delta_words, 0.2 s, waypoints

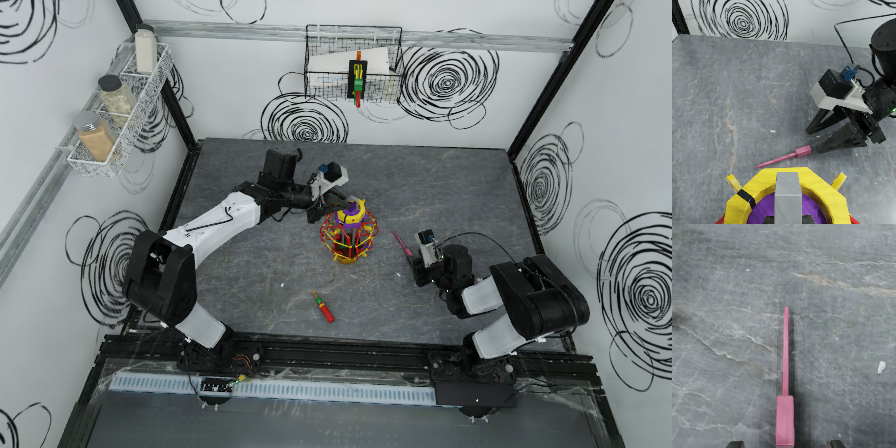R 235 890 480, -37 54 76, 90 0 44, 39. L 30 680 507, 91 38 13, 14 2 -99, 10. Camera 930, 1 84 55, 100 -1 0

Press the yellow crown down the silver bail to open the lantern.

R left 3 up 3 away 6 tipaway 2 cw 1 tipleft 1 open 1 L left 5 down 9 near 7 tipnear 3 cw 7 tipleft 1 close 10
